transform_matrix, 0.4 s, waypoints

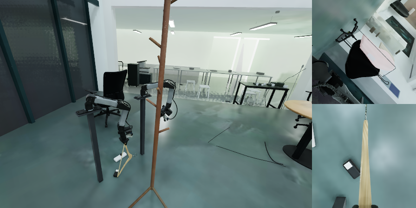R 107 -27 423, -2 21 -98, 100 4 -1, 12. L 270 298 703, 24 -92 -32, 71 -6 70, 59. Camera 1148 -680 1417, -63 67 -38, 71 70 5
right matrix: -0.033 0.999 -0.016 0.107 0.976 0.036 0.214 -0.027 0.214 -0.009 -0.977 0.423; gripper: 0.012
left matrix: 0.658 0.713 0.243 0.270 0.399 -0.056 -0.915 0.298 -0.639 0.699 -0.321 0.703; gripper: 0.059

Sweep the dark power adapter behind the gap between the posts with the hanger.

right matrix: -0.047 0.999 -0.017 0.071 0.973 0.050 0.225 -0.027 0.226 -0.006 -0.974 0.418; gripper: 0.000
left matrix: 0.655 0.715 0.243 0.270 0.394 -0.048 -0.918 0.298 -0.645 0.697 -0.313 0.703; gripper: 0.060
